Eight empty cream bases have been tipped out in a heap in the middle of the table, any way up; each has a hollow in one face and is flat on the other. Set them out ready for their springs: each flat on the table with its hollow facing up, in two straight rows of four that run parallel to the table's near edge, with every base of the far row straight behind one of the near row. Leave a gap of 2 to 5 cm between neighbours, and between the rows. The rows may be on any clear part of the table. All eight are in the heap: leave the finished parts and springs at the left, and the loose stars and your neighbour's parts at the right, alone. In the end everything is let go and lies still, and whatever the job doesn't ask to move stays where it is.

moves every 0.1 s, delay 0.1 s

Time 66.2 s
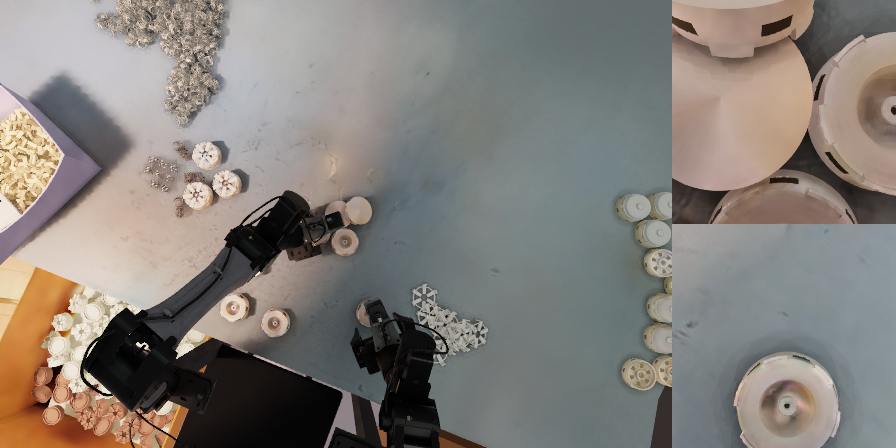C584 R516708222483587547594500533083 L488721271551585513528498404063

R500497502 L493471493497500502490
R500497502 L489459485497499502490
R500497502 L488448482499497501490
R500497502 L487447472504496496490
R500498502 L484454462507496493490
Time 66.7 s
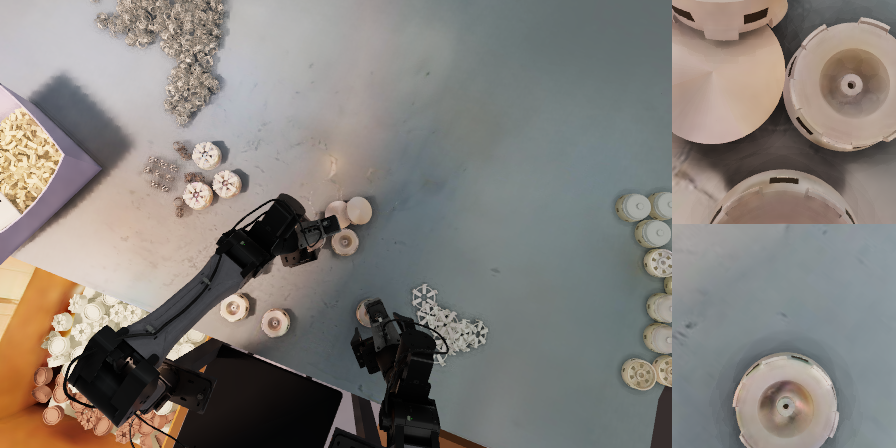C584 R516708222483586547594500533083 L485712267549586513530497405063

L476474450505497494490
L478482453505497494490
L486492469506498493490
L494498482507498492490
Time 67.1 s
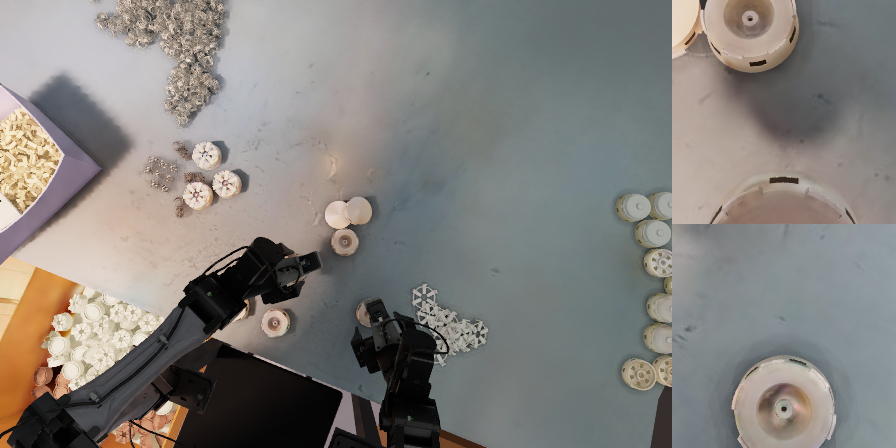C584 R516708222483586548594500533083 L476706248551585515531498405063

L501516496505499494490
L504531503503499496490
L505531506502499498490
L503529505500499500490
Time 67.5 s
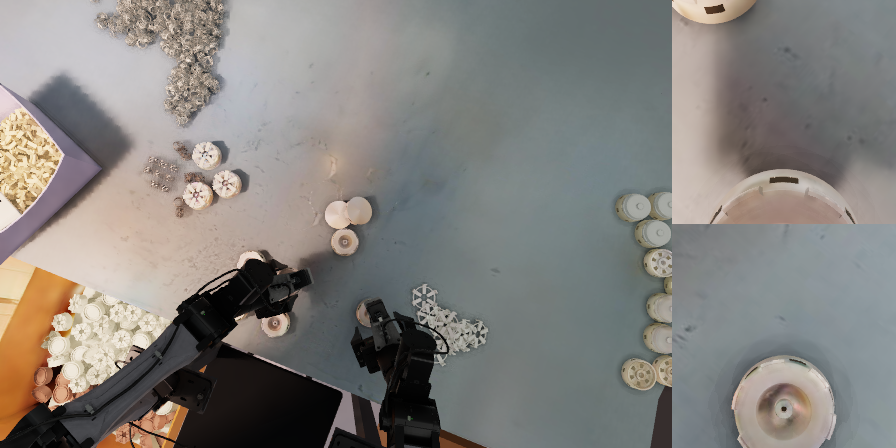C584 R516708222483586548594500533083 L472714242552584516532499405063

L503515504
L504505504500500498490
L506500504501501498490
L507499504500502498490
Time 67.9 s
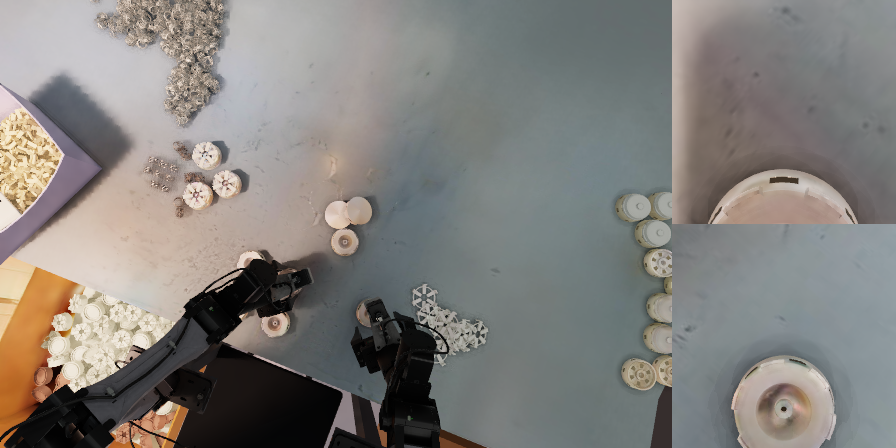C584 R516708222483586548594500533083 L471720242551585515533498406063

L507499504
L507498504
L507497505501502498490
L507496505501502497490
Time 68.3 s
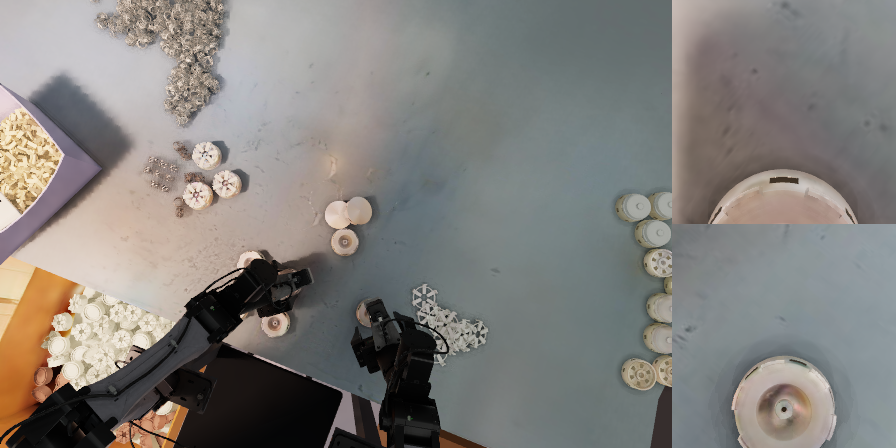C584 R516708222483586548594500533083 L471721242550585515533497406063

L507496505501502497490
L507496504501502498490
L507496504501502498490
L507496504501502498490
L507496504501502498490
L507496504501502498490
L506496504
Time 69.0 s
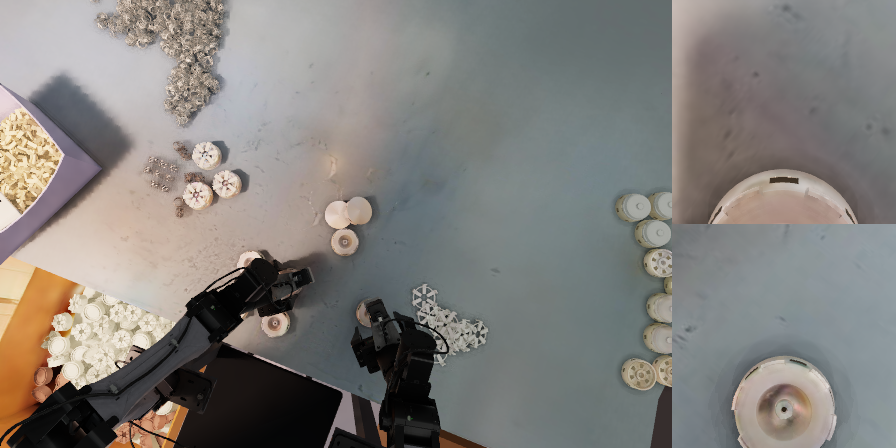C584 R516708222483586548594500533083 L472721242550585515533498406063

L505496503
L503496502
L503496502
L503497502
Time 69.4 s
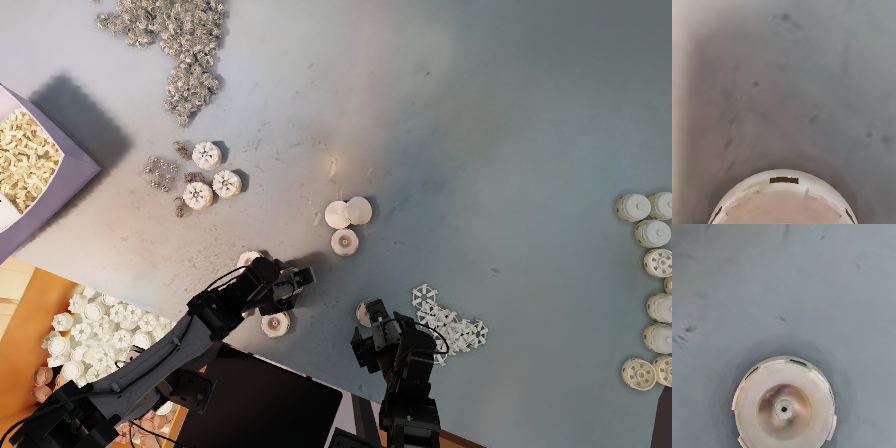C584 R516708222483586548594500534083 L473721243551585515531498405063

L503497502
L502497502
L502497502
L502497502
L502497502
L502497502
L502497502
L502497501
L501498501
hold
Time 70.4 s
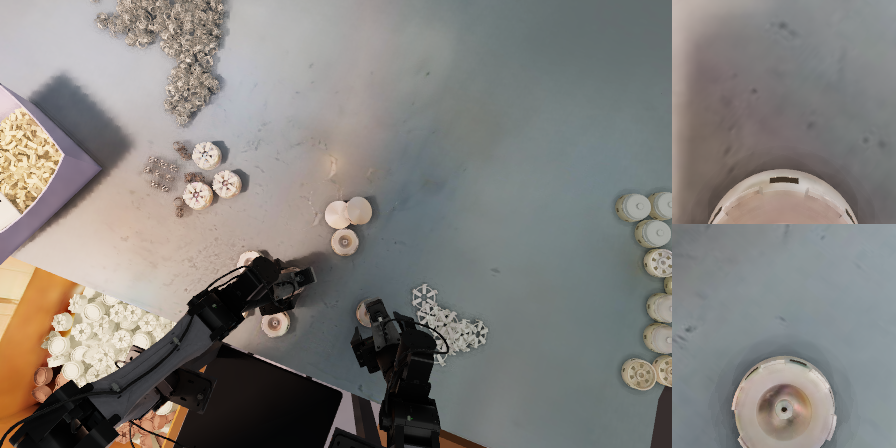C584 R516708222483586548594500534083 L473720243552584515531498405063

hold
L500499500500500499520
L500499500500500499520
L500499500500500500514
hold
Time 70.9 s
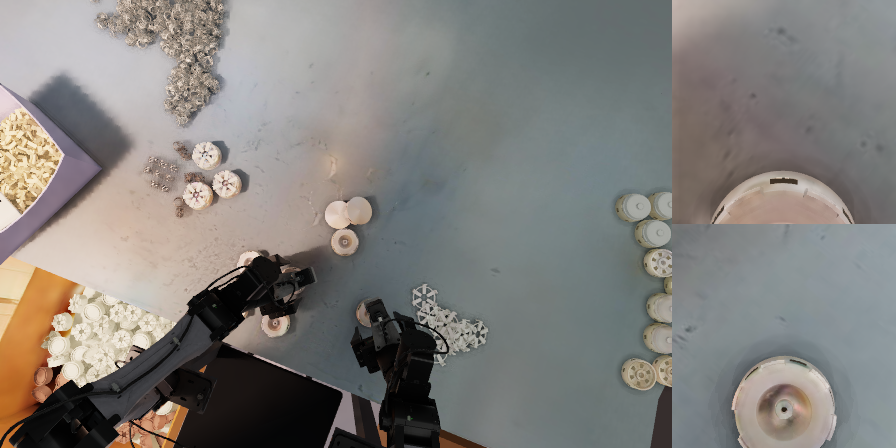C584 R516708222483586548594500534083 L474720243552584514530497405082

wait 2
R499499502498501500505 L492491494497501502500
R498499504495503500505 L486482488495502504500
R492491522494502500507 L481464486495502504500
R487485536493501501505 L477450486497501503500
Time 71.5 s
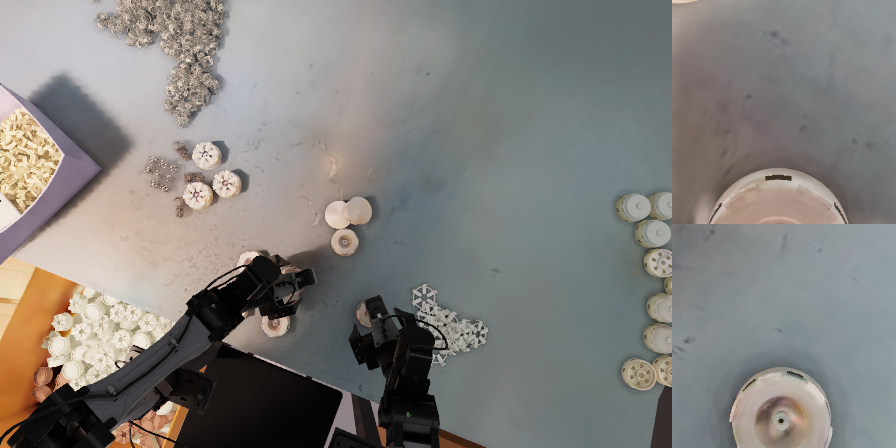C584 R515706226484586548594499534088 L473717242552584513529497404082

R481481552495500502500 L482455492499500500500
R478480558497500502500 L487469495500499500500
R479492554500500502500 L489490495
R481504549503500502500 L491499495498499502500
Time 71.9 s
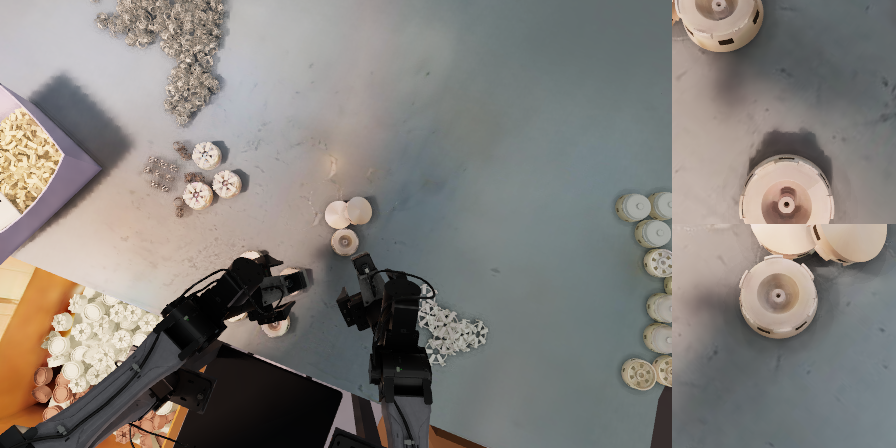C584 R509698247482585550593499537091 L472702242555582515528499404082

R489516527 L491502495498499503500
R494519516499501501500 L491505495498499503500
R498511503498500501500 L492509496498498503500
R500505496498499501500 L493514497497497504500
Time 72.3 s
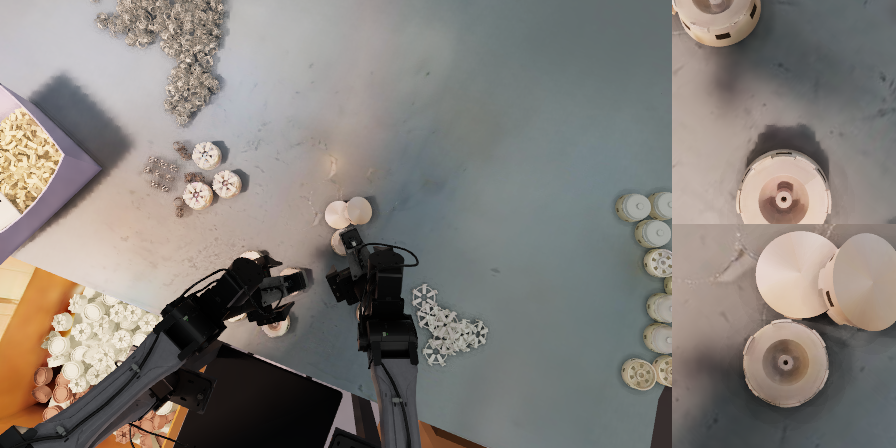C584 R504702256480585549592500538091 L471702242555582515528499404082

R501501495 L493514497498497503500
R501501495 L493513497498498503500
R501501495 L493512498498498503500
R501501495 L493511498498498503500
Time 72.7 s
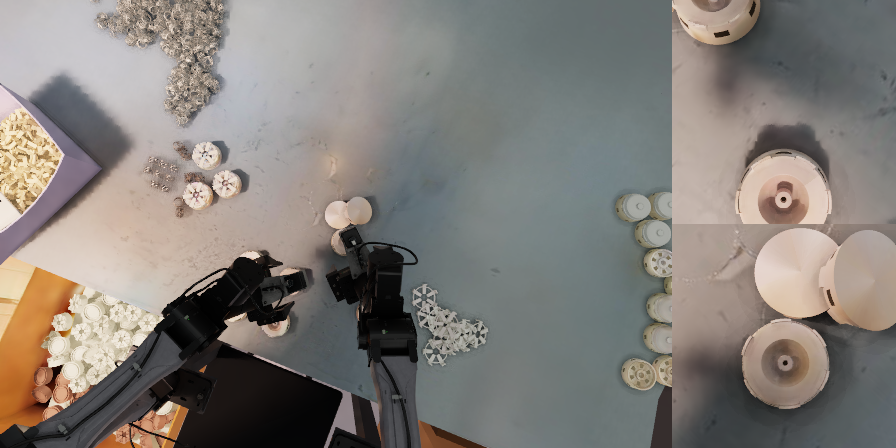C584 R504703256480585549592500538091 L471703242554583515528498404082

R501501495 L493511497498498503500
R501501495 L493510497498498503500
R500501495 L493510497498498503500
R499501495 L493510497498498503500
R499501495 L493510497498498503500
R499501495 L493510497498498503500
R499501495 L493510497498498503500
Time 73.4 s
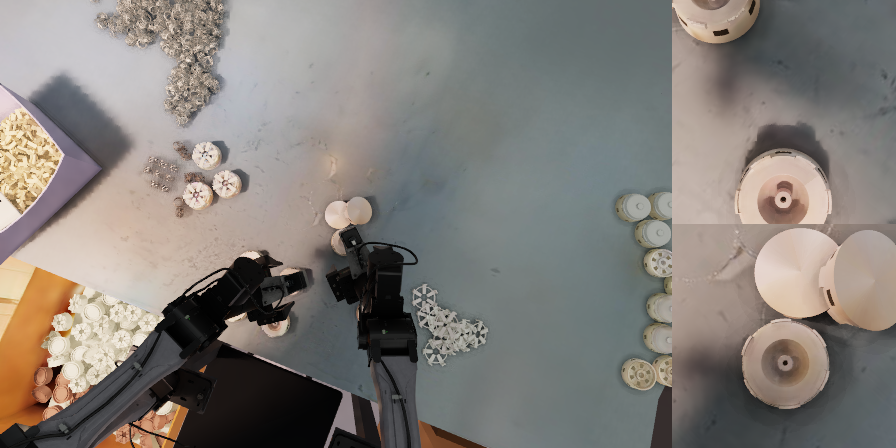C584 R504703256480585549592500538091 L471704242554583514528498404082

R499501495 L494508498499498502500
R499501495 L496505500
R499501496 L498502501
R499500497 L499499502
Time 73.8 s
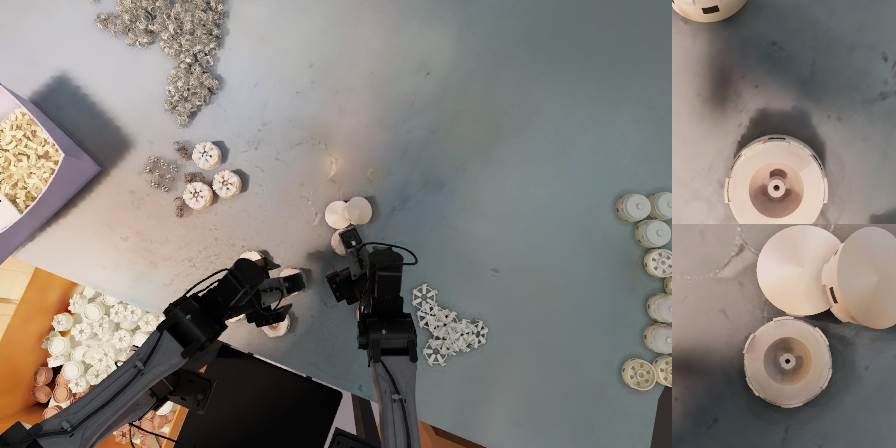C584 R504703256479585548592501539091 L470706241552584513529497404082

R499499498 L500499502
R499498498 L500499502
R500498498 L500499502
R500498498 L500499503
R500498499 L500499502
R500498499 L500499502
R500498499 L500499502
R500498499 L500499502
R500498499 L500499502
R500498499
R500498499
R500498499
hold
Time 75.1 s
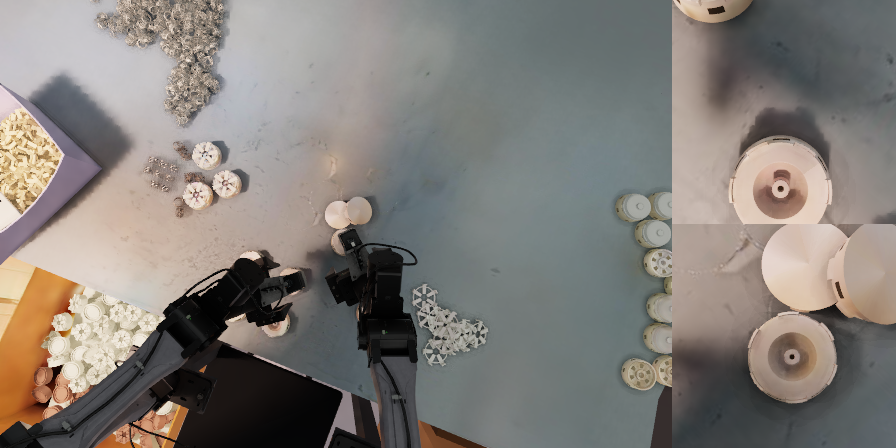C584 R504703255479585547592501539091 L470706241552584514530498405082

hold
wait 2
R498501508502501500496
R497503517504501501500
R495517527504502501495
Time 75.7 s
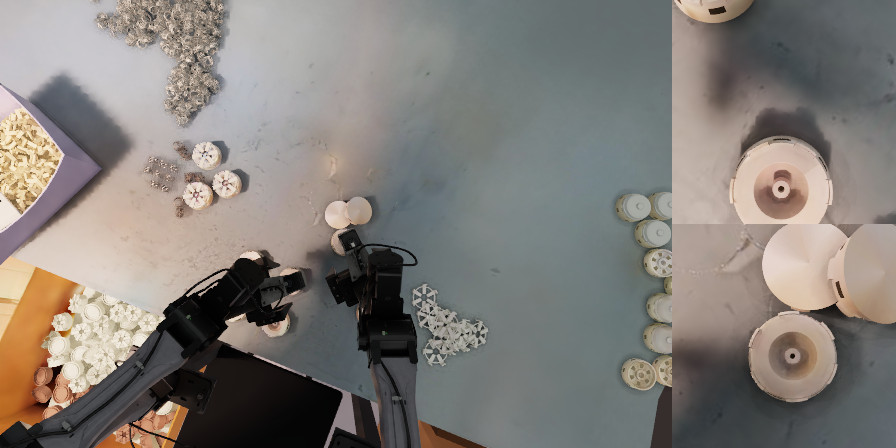C584 R504703255479585547592501539089 L470706241552584514530498405082

R494530537504503500500
R492543540502502500500
R489546540501502501500
R491535534501502500500
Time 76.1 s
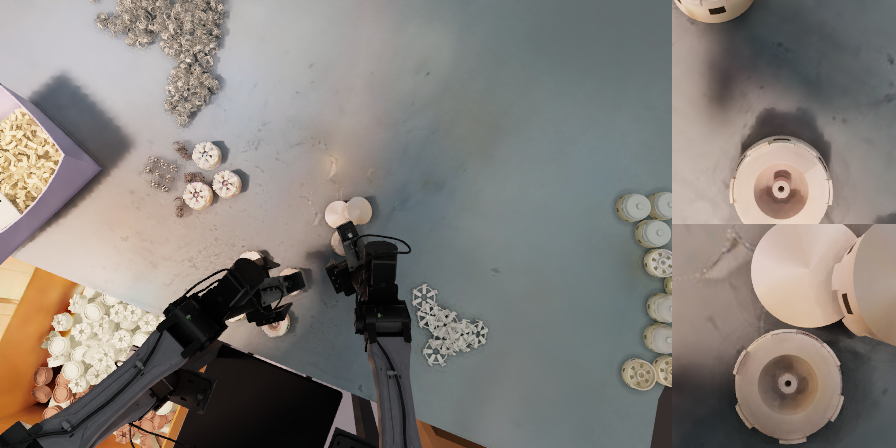C584 R502713260478586546592502540086 L470706241552584514530498405082

R493524530502503500500
R496513524503503500500
R498508519503503500500
R499508514502503500500
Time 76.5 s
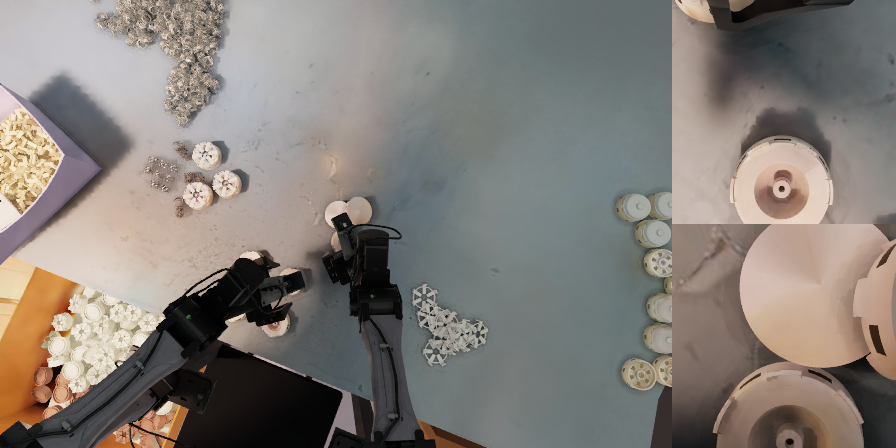C584 R500720264478587544591503541086 L470706241552584514530498405082

R500509511
R500509511
R500509511
R499509511
R500509511
R500509509
R500507509
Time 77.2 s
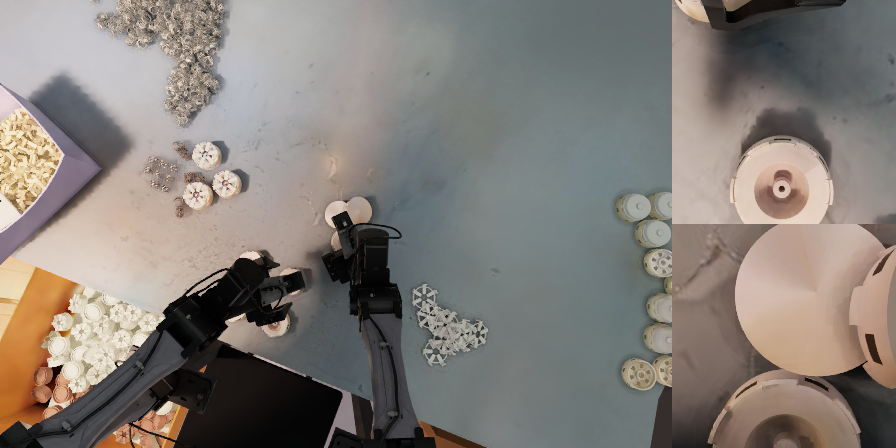C584 R500720264478587545592503540086 L470706241552584514530498405082

R500507508
R500507508
R500507508
R500507508
R500508508
R500507508
R500506507
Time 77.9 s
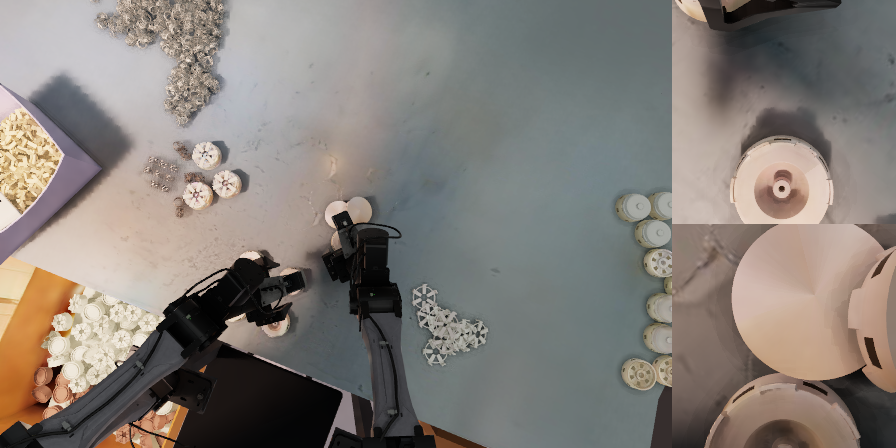C584 R500721265478587545592503540086 L470706241552584514530498405082

R500502507
R500502507
R500502507
R500502507
R500502506
R500502506
R500502506
R500502506
R500502506
R500502506
R500502506
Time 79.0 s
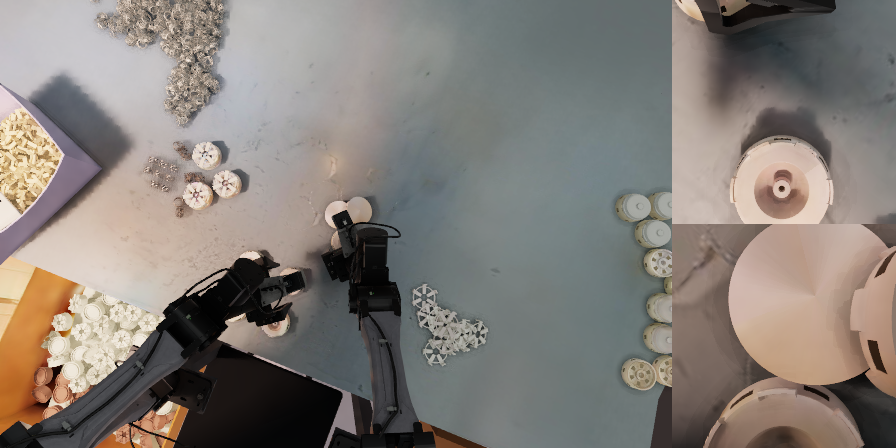C584 R500721265478586545592503539086 L470706241552584514530498405082

R501501506
R501501506
R501501505
R501501505
R501501505
R501501505
R501501505
R501501505
R501501504
R501501503
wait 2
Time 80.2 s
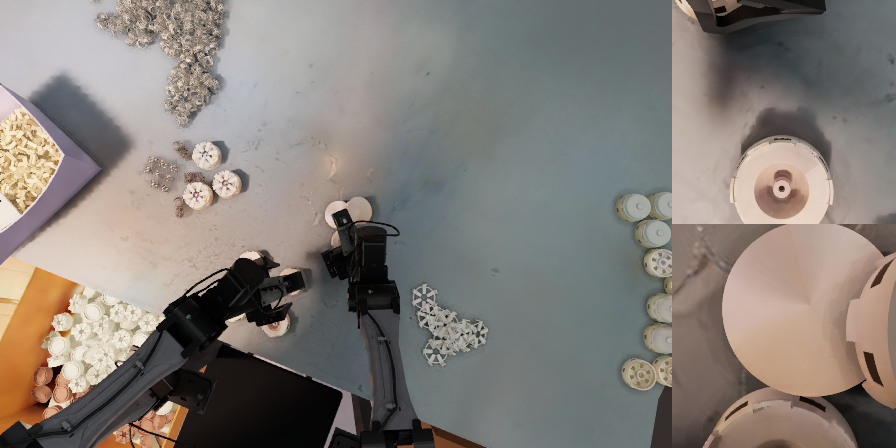C584 R500722266478586546592503539086 L470706241552584514530498405082

hold
R500500501500500500466
R500500501500499500466
R500500500500499500483
R500500500500499500490
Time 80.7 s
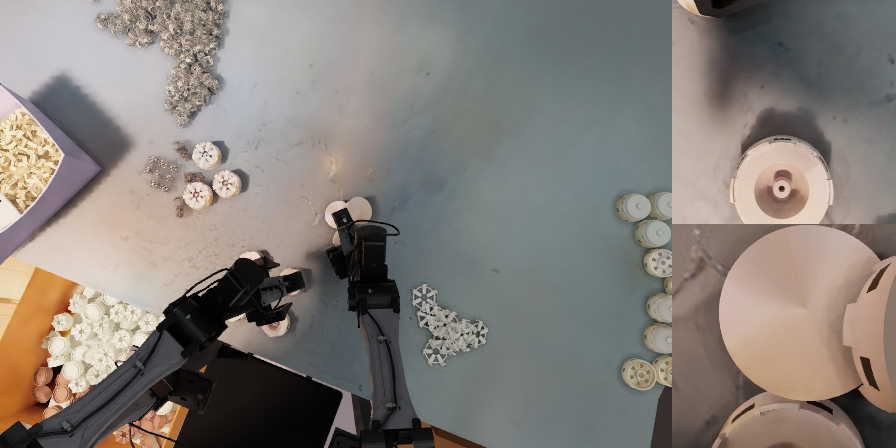C584 R500722267479586546592502538063 L470706241552584514530498405082

R500500499500499500490
R500500499500499500490
R501487493498500500490
R501474486496500500490
R502457482496500500490
R503440478498501500490
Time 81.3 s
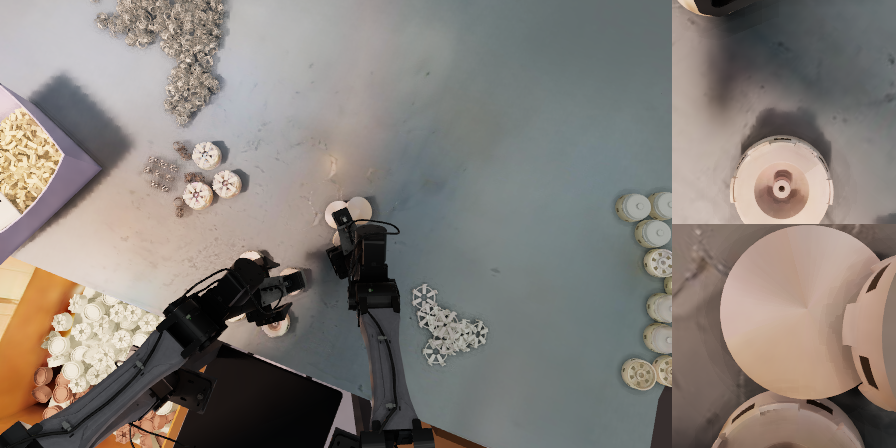C584 R500721266479587544592503538063 L470706241552584514530498405082

R508439459500503499490
R512448440501505499490
R513468415498505499490
R513486402495505498490
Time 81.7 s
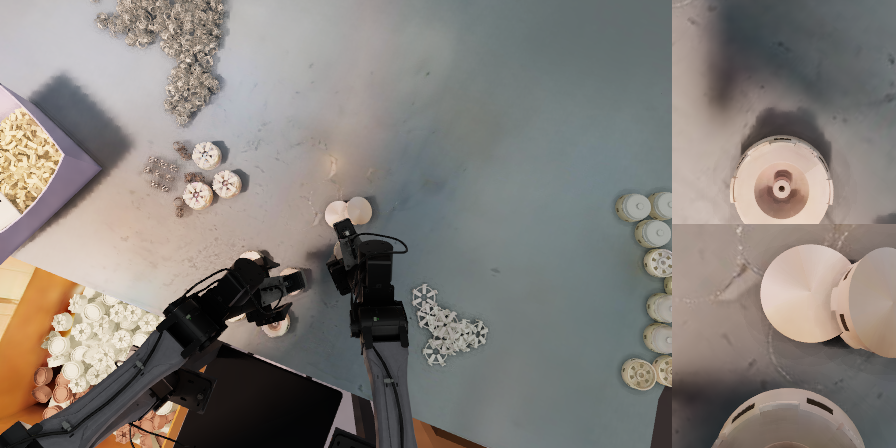C584 R501704257480585548593501537063 L470706241552584514530498405082

R511498399495504498490
R511502400496504498490
R510509405496504499490 L499502504499496504505
R510515410497504499490 L498503507498493508505
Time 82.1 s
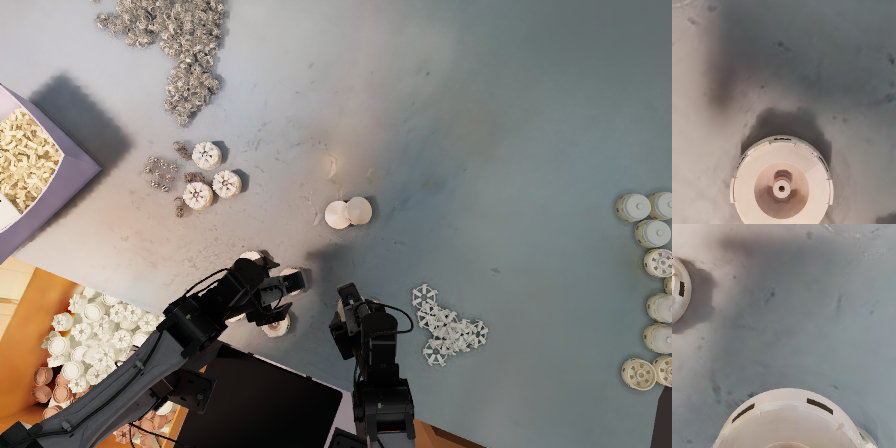C584 R503702227482586547594501534063 L470706241552584514530498405083

R509519429499504499490 L511500524499489512508
R508520444500504499490 L525496539500486516505
R507522473504504500490 L540496550501485517500
R506525491508503500490 L545498551502484518500
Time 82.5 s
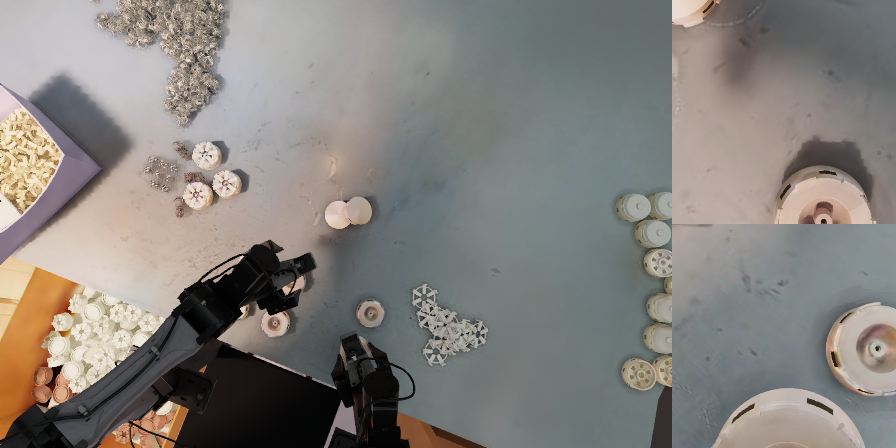C584 R504705207483585550595499533063 L475704251544588521540502408091

R505534498505502500490 L546504548503484518500
R504537500502502500490 L545508545504485517500
R503529498500501500490 L541512537504487514500
R502522494499500500490 L539514531505490511500
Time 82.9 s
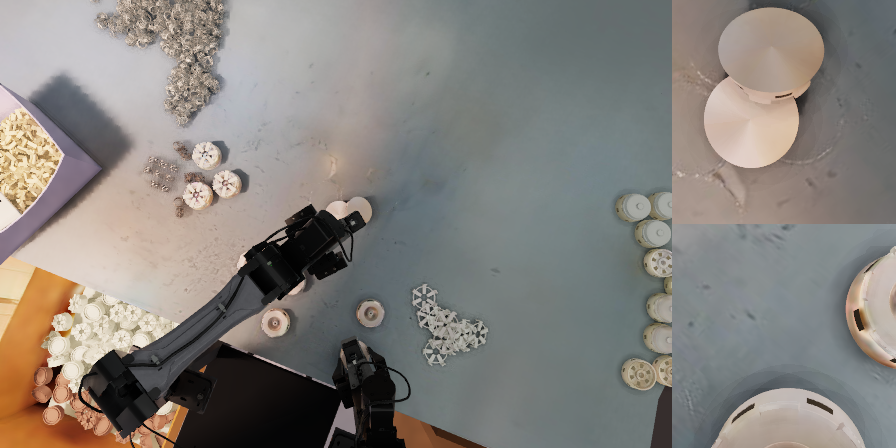C584 R505717203484586549595500532063 L496701270532589531551511415091

R502510495 L535519526505493506500
R502506495500500500490 L535522525506496501500
R502503497501500500490 L523536522504499501500
R502501498 L517545524503500502500
